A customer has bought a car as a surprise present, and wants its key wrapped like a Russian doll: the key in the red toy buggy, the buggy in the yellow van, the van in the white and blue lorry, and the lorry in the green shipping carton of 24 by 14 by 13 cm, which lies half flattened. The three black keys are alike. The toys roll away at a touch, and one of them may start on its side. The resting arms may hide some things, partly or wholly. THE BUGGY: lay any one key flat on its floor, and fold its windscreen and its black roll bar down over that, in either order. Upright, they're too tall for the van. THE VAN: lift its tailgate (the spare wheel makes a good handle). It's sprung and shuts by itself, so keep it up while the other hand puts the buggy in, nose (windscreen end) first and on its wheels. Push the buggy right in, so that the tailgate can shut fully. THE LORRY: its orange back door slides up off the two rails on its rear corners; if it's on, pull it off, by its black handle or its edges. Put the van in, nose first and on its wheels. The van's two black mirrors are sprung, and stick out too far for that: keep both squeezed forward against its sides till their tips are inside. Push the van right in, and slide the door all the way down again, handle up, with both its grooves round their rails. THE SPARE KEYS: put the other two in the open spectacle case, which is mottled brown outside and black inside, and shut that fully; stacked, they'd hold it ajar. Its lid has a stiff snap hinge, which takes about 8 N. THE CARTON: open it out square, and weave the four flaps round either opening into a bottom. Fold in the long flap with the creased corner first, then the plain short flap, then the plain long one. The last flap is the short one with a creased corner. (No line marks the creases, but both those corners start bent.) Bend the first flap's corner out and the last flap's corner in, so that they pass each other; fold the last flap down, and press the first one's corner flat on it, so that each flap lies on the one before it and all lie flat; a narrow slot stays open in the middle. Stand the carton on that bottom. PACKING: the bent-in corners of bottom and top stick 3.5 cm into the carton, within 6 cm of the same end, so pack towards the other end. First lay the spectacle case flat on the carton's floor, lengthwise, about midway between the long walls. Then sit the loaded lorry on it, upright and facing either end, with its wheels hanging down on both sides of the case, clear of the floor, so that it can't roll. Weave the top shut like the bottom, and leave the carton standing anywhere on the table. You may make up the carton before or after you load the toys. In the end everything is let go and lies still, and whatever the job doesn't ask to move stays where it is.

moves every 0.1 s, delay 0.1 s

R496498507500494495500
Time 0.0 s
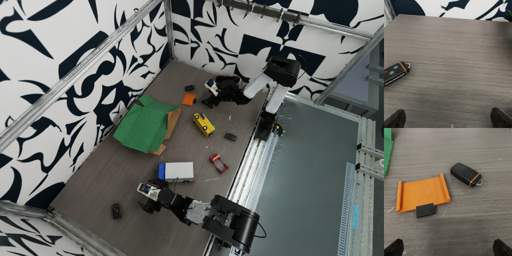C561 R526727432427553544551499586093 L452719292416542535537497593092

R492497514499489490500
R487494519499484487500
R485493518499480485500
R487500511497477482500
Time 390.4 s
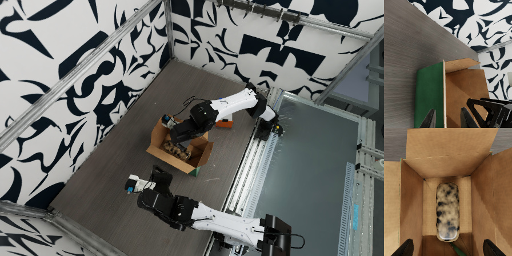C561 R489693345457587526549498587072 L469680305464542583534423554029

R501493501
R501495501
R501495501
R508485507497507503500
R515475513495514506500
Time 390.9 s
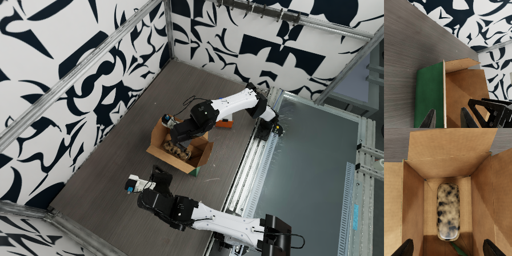C561 R489693345457586526549498587072 L469680305464542583534423554029

R524471522494520506500
R531473529494523505500
R526484526496519503500
R527494528498518499500
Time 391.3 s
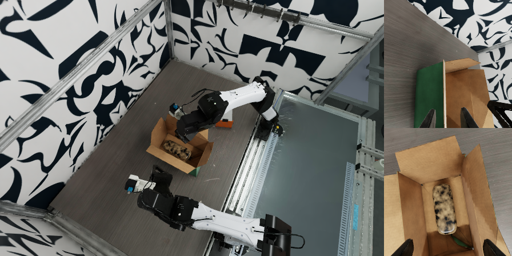C561 R495684348455585528561506579072 L469680305464542583534423554029

R529500529499518497500
R531503530499518495500
R535502534500519495500
R537501536500519496500
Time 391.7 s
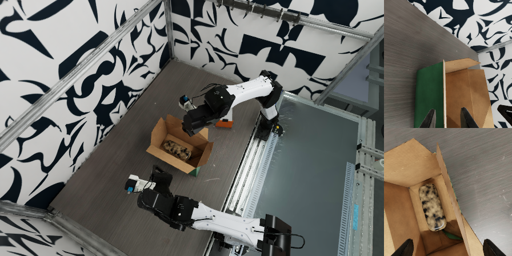C561 R504681355461586533574508567072 L469680305464542583534423554029

R540503537500519496500
R528503528500514497500
R527505527500514497506
R529509528500514496506
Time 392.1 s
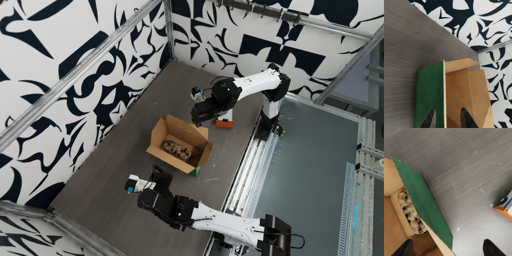C561 R514681364468587537583507555072 L469680305464542583534423554029

R536514533501516494500
R528509526501513496500
R528510525500513497508
R530514526500514496508
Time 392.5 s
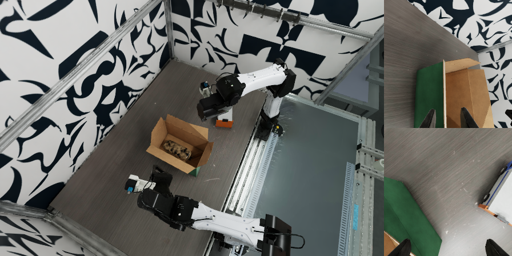C561 R523682372475588541590506543079 L469680305464542583534423554029

R536518532500516495500
R526513524500513496500
R526515521499513497507
R528520521498514497507
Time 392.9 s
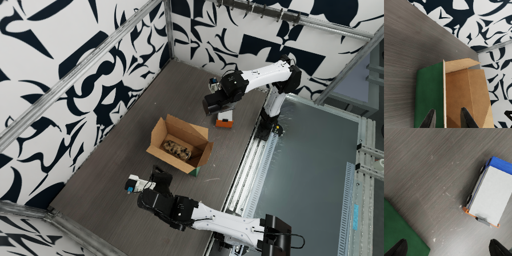C561 R531685380483588544595504530086 L469680305464542583534423554029

R535527526498516496500
R525520519498513497500
R522522516497513498500
R521527515497514498500
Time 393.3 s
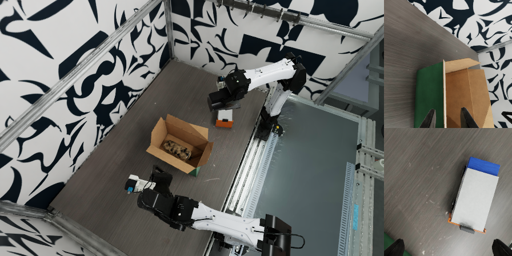C561 R540690387490588546598502517091 L469680305464542583534423554029

R526533518497516497500
R520525513497513498500
R514523508497511499500
R511522505497510499500
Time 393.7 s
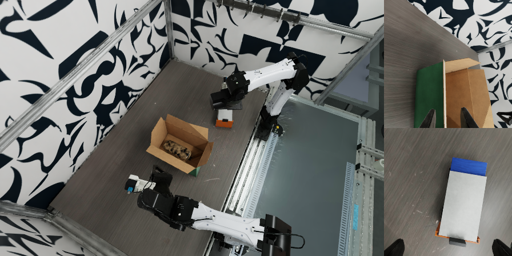C561 R546697392496589546600502505091 L469680305464542583534423554029

R512524505497509498500
R511522505497508497500
R510518504497507498500
R510516503497507498500
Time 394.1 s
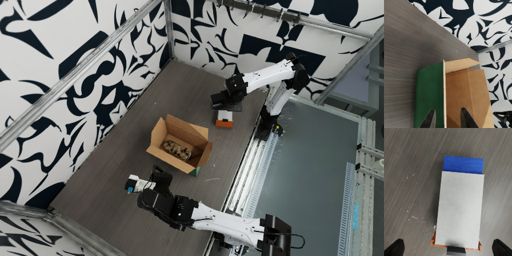C561 R547702394499589546600503497091 L469680305464542583534423554029

R510515503498506497500
R510514503498506497500
R511515503498505496500
R512515503498505496500
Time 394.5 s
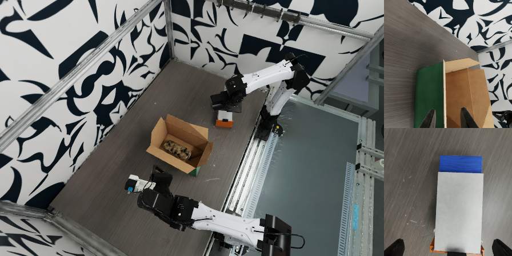C561 R548705395500589545600504492091 L469680305464542583534423554029

R511513502498504496500
R509509501498503496500
R508507501498502496500
R509507501498502496500
